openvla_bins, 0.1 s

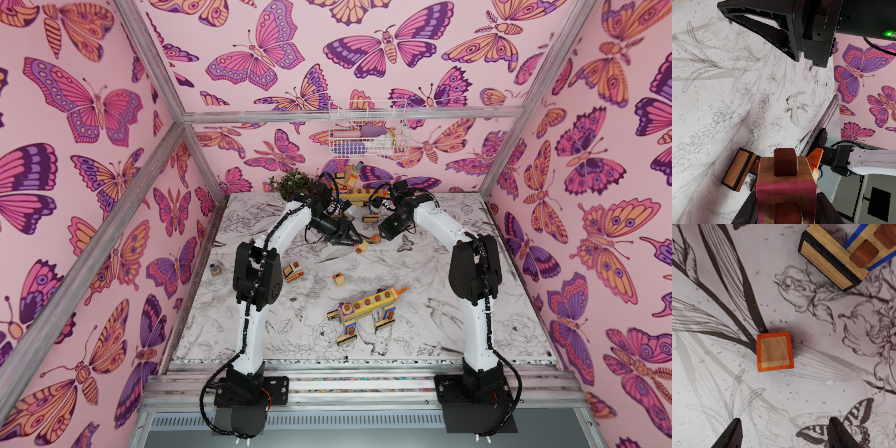R 185 27 1018, -20 34 92, 76 -54 37, 49. L 64 56 886, 83 47 30, 48 -33 -81, 31. Camera 908, -2 -62 -79

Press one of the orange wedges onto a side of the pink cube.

129 131 133 127 129 129 138 128 128 128 128 128 128 0
